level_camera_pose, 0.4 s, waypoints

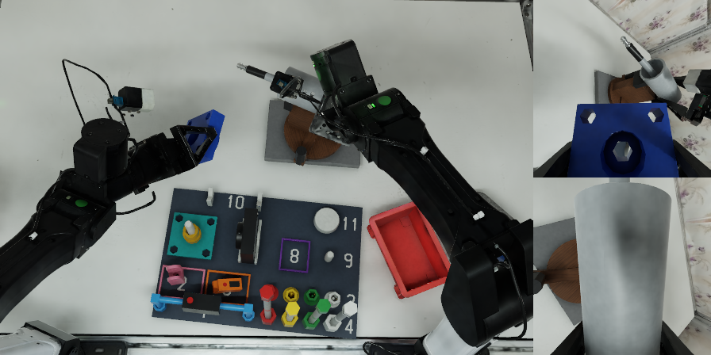R 122 832 436, -3 84 55, 37 -50 78, 57. L -108 825 366, 69 41 60, 59 -80 -13, 79. Camera 990, 1 94 34, 100 -1 0
R531708359497584555537450578057 L473706341569541560559420487079

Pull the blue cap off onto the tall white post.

R531708359497584555537450578016 L470709327553556563581443483038
